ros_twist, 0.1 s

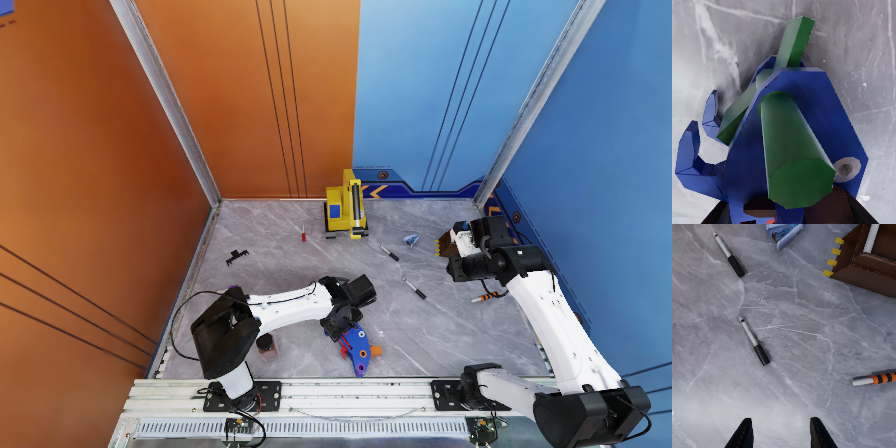R 268 -274 219, 47 6 -88, 13 -99 0, 34. L 170 32 56, 8 -11 -99, 63 -77 14, 62. Camera -128 55 874, 65 0 -76, 0 -100 0

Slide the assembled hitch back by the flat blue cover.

right_twist: {linear: {x: 0.000, y: 0.000, z: 0.000}, angular: {x: 0.00, y: 0.00, z: 0.00}}
right_gripper: {position: 0.034}
left_twist: {linear: {x: 0.074, y: 0.001, z: 0.000}, angular: {x: -0.01, y: 0.00, z: 0.05}}
left_gripper: {position: 0.054}
